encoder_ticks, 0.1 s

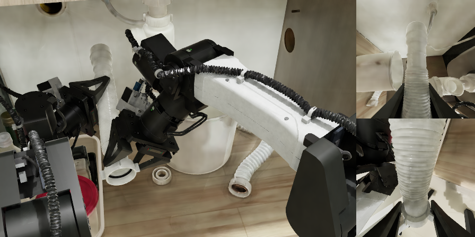R joints 29 103 103 -70 -34 24, 305 104 274, -1 63 -78, 19 -76 -62, 54. L joints 10 108 61 55 53 -94, 503 124 294, 72 -69 8, -9 2 100, 40. Camera -162 88 772, 74 -13 -65, -17 -98 0
2374,3219,3220,1256,1664,2320,54,2164,3280,2747,2670,2656,983,40

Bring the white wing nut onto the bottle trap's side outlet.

2429,3231,3252,1267,1819,2206,14,2171,3302,2789,2686,2705,895,0
